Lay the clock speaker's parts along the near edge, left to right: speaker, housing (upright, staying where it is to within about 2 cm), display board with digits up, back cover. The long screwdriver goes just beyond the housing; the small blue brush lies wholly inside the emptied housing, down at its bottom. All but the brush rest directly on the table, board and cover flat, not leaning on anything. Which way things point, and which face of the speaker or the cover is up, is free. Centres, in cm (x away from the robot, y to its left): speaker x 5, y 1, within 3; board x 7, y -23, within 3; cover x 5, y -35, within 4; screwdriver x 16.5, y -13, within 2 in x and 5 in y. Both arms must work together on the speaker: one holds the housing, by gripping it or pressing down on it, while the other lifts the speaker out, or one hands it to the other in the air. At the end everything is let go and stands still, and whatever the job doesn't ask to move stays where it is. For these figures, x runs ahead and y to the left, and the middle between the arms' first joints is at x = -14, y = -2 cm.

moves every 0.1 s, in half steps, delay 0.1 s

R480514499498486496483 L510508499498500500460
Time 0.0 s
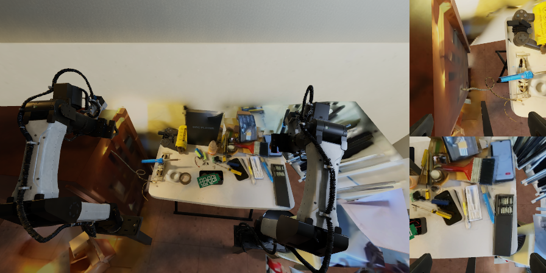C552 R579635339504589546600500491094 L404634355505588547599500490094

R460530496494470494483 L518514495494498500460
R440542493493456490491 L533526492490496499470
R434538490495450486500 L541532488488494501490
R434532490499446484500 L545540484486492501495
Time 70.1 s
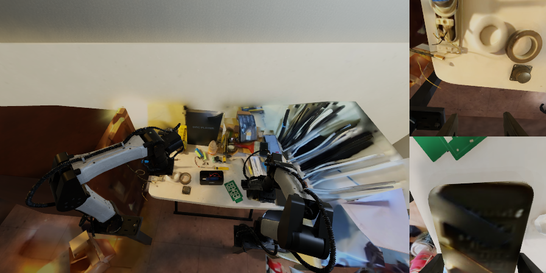C552 R573703315499600499516501599070 L460677328499600500600501501045

R498516504502494500500
R498518500502494500500
R498514500502494500500
R498510500500494500500
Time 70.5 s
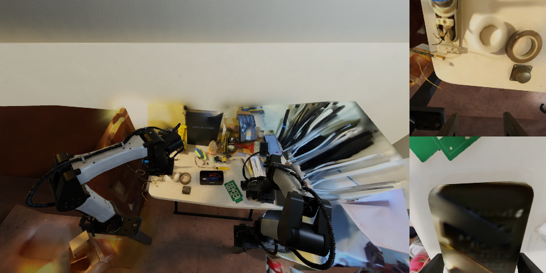C552 R573706316499600500516500599070 L460677328499600500600501501045

R498504500500494502500
R498500500500494502500
hold
R496498498
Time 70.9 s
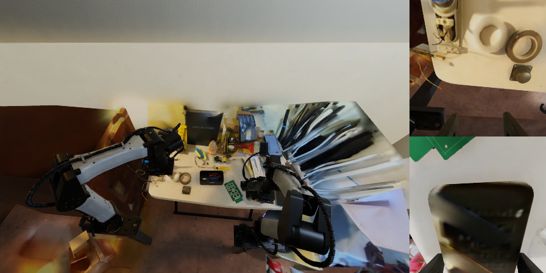C552 R573707316499600500515500599070 L460677328499600500600501501045

R496498498
R496498496
R496498496
R496498496498494500514
R496498498500494500514
R496498496500494500509
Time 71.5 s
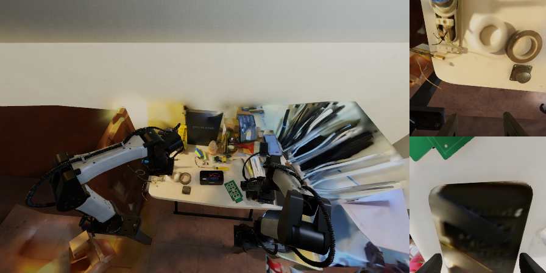C552 R573707316499600501515500599083 L460677328499600500600501501045

R498498496
R496498496
R496498496
R498476498
R498454498
R498418504
R499388512
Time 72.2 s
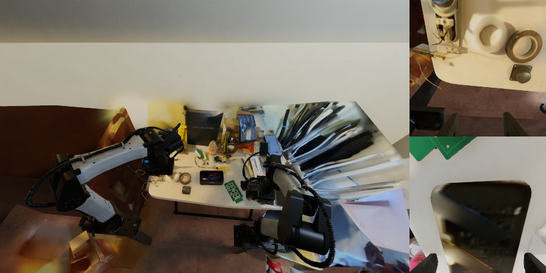C552 R573703317500600501515499599083 L460677328499600500600501501045

R497374512
R494374500492496504500
R489414481488496503500
R488452471488496503500
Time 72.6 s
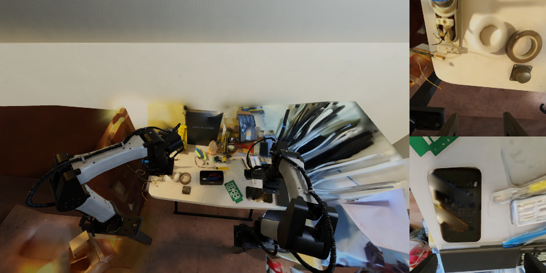C552 R575685324501600506515493599083 L460677328499600500600501501045

R486486463486496505500
R488488471490496503500
R489488479494496502500
R491488483494496502500
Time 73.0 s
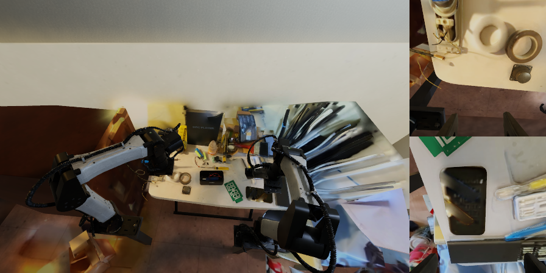C552 R574684321500600502515498599083 L460677328499600500600501501045

R491488485496496502500
R491488487496496502500
R493488488
R493488488
R491488487
R491488487
R491488487
R493488488
R493488488
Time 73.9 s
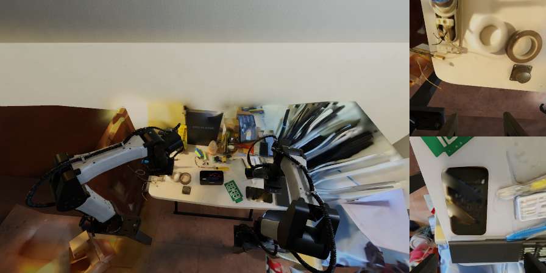C552 R574684321500600501515499599083 L460677328499600500600501501045

R493488490
R492488494
R494488494
R494488496
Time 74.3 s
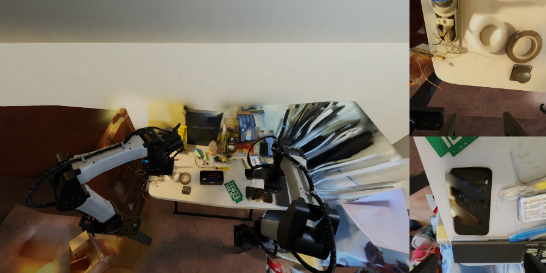C552 R574684320499600500515500599083 L460677328499600500600501501045

R494488496
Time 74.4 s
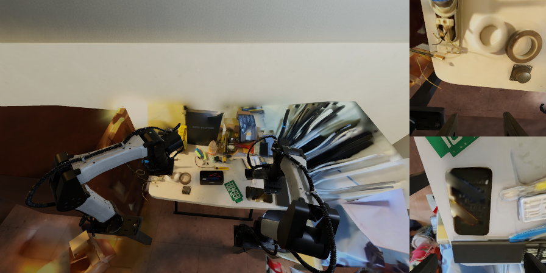C552 R574684320499600500515500599083 L460677328499600500600501501045

done
